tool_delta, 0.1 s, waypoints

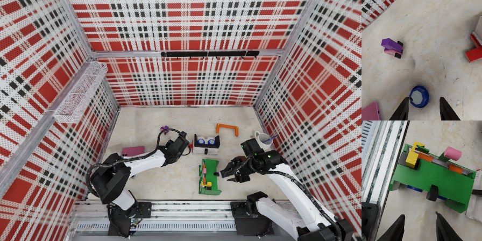R 231 733 250, -52 86 3, -24 -18 95, 38. L -43 780 443, -2 69 72, 84 40 -36, 41. Camera 885, 0 77 63, 100 0 0

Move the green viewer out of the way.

R498507490494528525501 L508496507503505493501
